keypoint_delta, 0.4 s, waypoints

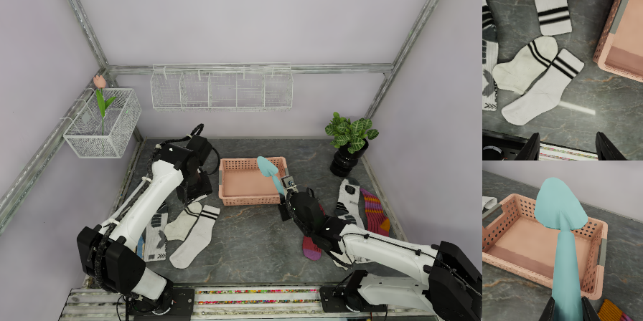R 153 701 421, -25 45 85, 93 -13 34, 25. L -139 652 389, 2 98 18, 94 -8 34, 51. Camera 870, 0 77 64, 100 0 0

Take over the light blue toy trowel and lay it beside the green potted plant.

R587510565539517502494527480 L497501499499501503488498507
